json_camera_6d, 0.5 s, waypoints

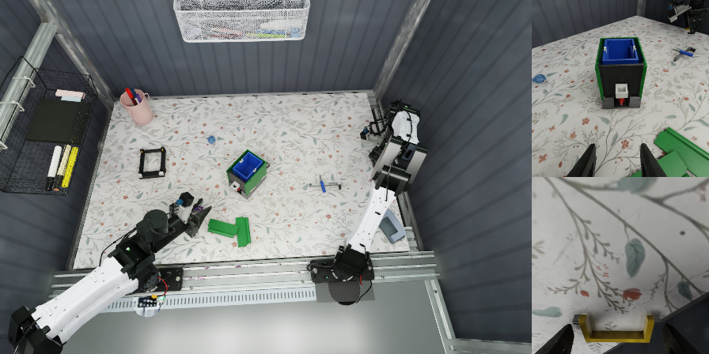R 444 -59 1100, 8 55 83, 75 -58 32, 74. L -192 89 888, 61 -47 64, 76 58 -29, 36. Camera 965, 0 -46 -89
{"right": {"position": [0.444, -0.059, 1.100], "rotation": [-0.656, -0.597, 0.462, 0.750, -0.581, 0.315], "gripper": 0.074}, "left": {"position": [-0.192, 0.089, 0.888], "rotation": [0.234, -0.662, -0.712, 0.761, 0.581, -0.290], "gripper": 0.036}}

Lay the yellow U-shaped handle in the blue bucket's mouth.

{"right": {"position": [0.444, -0.058, 1.101], "rotation": [-0.657, -0.596, 0.462, 0.750, -0.582, 0.316], "gripper": 0.046}, "left": {"position": [-0.192, 0.089, 0.888], "rotation": [0.234, -0.662, -0.712, 0.761, 0.580, -0.290], "gripper": 0.037}}
